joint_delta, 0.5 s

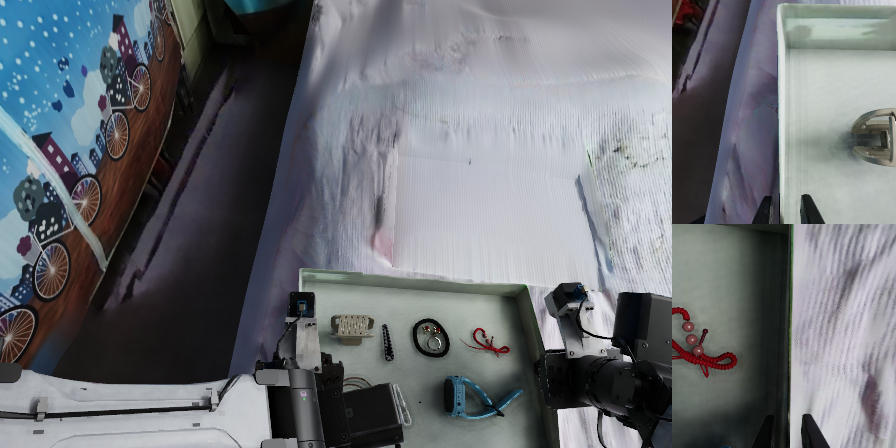R joints -9 66 31 -34 -12 -18, 235 -312 34, 38 16 -91, 20 -98 -9, 18. L joints -73 104 66 -49 -42 -77, 202 31 69, 65 15 -74, 11 -99 -10, 18. Camera 18 -39 698, 54 6 -84, 11 -99 0

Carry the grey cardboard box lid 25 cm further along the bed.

R500500500500500500485 L502500500500505502485
